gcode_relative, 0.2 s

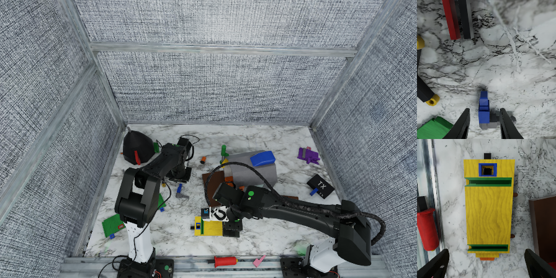R 144 12 100, 0 27 -96, 100 -1 0, 87. L 344 199 50, 4 0 -100, -18 -98 -1, 35. Camera -92 98 900, 63 -3 -78, -1 -100 3

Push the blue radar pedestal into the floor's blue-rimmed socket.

T1 G91 G1 X0.0 Y0.0 Z0.0 A0.0 B0.0 C0.0 S87.9
T2 G91 G1 X-0.4 Y0.4 Z0.7 A-0.1 B-0.3 C0.0 S35.5
